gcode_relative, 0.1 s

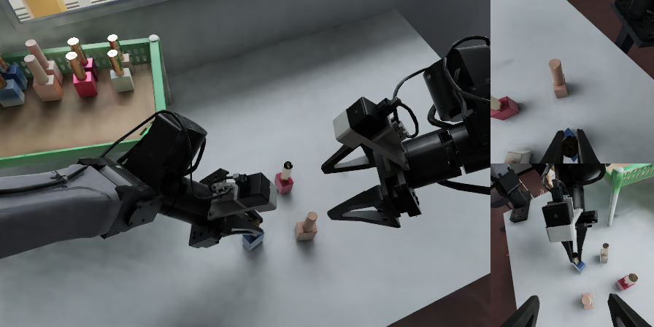R 235 -127 185, -2 83 -56, 98 -10 -18, 70. L 231 -28 78, -11 -81 -58, -99 14 0, 14. Camera 24 13 627, 49 -5 -87, -6 -100 3

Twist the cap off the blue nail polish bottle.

T1 G91 G1 X0.0 Y0.0 Z0.0 A0.0 B0.0 C0.0 S69.4
T2 G91 G1 X-8.2 Y4.6 Z6.0 A1.0 B1.6 C-1.2 S0.0
